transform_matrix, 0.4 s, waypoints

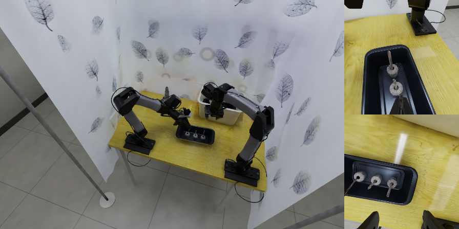R 184 -90 205, 17 5 -98, 26 -97 0, 56. L 142 37 124, -15 -87 -47, -98 18 0, 4. Camera -570 -74 998, 65 21 -73, 31 -95 0
right matrix: 0.951 0.261 0.166 0.184 0.257 -0.965 0.046 -0.090 0.173 -0.001 -0.985 0.205; gripper: 0.056
left matrix: -0.086 -0.984 -0.155 0.142 -0.460 0.177 -0.870 0.037 0.884 -0.004 -0.468 0.124; gripper: 0.004

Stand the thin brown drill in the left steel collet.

right matrix: 0.951 0.261 0.168 0.184 0.257 -0.965 0.046 -0.090 0.174 0.000 -0.985 0.205; gripper: 0.057
left matrix: -0.085 -0.984 -0.157 0.142 -0.464 0.178 -0.868 0.038 0.882 -0.001 -0.472 0.117; gripper: 0.000
